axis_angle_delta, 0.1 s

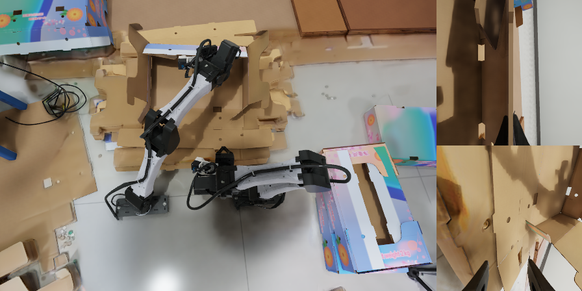R 149 -100 145, 83 -7 -55, 55 -4 83, 41. L 529 -35 268, 86 38 -35, 39 -5 92, 3. Camera -151 -29 1017, 36 -6 -93, -8 -100 3

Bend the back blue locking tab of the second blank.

right position: 0.0 0.0 0.0; rotation: -0.93 -0.16 0.34 0.1; gripper: 4.1
left position: -0.1 0.1 0.1; rotation: 0.75 0.47 -0.47 1.1; gripper: 0.0
